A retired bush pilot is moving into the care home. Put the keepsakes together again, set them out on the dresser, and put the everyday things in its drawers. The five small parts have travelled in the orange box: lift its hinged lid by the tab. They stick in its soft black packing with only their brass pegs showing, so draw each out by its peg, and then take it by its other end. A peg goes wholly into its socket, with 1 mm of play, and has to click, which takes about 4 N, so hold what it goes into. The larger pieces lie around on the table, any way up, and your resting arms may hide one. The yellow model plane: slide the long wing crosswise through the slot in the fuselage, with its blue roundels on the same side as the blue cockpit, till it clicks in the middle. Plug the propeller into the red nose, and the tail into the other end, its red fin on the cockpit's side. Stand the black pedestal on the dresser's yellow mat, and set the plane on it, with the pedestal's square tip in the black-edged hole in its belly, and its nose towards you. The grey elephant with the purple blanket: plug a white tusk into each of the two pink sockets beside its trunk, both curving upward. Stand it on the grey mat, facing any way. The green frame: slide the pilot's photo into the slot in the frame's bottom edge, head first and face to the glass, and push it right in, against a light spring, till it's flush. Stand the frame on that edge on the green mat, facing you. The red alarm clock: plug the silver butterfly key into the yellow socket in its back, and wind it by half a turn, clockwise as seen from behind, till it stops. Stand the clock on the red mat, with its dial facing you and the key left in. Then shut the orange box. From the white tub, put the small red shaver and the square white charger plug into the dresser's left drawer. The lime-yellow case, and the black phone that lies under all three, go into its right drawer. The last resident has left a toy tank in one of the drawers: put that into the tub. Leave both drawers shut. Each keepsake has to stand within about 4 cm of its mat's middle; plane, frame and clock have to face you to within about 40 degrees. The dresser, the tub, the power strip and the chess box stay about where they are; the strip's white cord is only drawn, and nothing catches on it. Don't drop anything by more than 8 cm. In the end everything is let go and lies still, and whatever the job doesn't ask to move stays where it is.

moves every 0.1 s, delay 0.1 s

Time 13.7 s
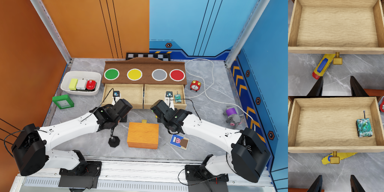C557 R523696349504576565600499495044 L462698350501578563600501497044

R509488518491498497500 L501498500
R515486526485497496500 L500498501
R517490526482496494500 L500498501
R519501523478493494500 L500498501
R522510519474491494500 L500498501
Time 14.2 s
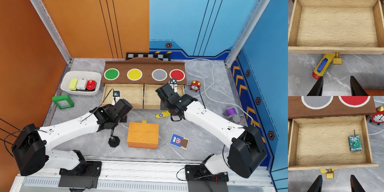C557 R528686360506580560600499492044 L462698350501577563600501497044

R522514516474491496500 L500498501
R522518515474491498500 L500498501
R519522511475490500500 L500498501
R518524510476491502500 L500498501
R512523504481492502500
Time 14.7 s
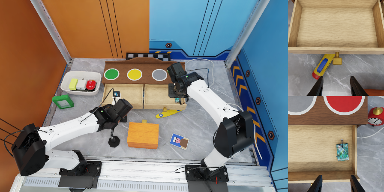C557 R538686371506592539600495496044 L462697350501577563600501497044

R505524500485492503500
R500524498488493503500
R499524500490495503500
R501523503492496502500
R501521503494497502500
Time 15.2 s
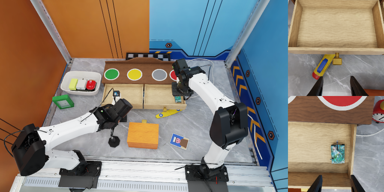C557 R542691373503596528600496501044 L462697351501577564600501497044

R500519503495497503500
R499517503495498503500
R498518503495498503500
R498521503495498502500
R497519503496498502500
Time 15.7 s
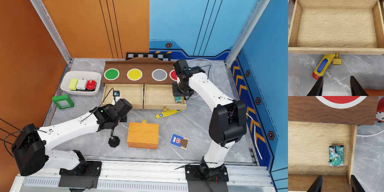C557 R543694374503597525600497502044 L462697351501577564600501497044

R498516502497498502500
R498514501497498502500
R498514500496498502500
R499515499496499502500
R499515499496499502500
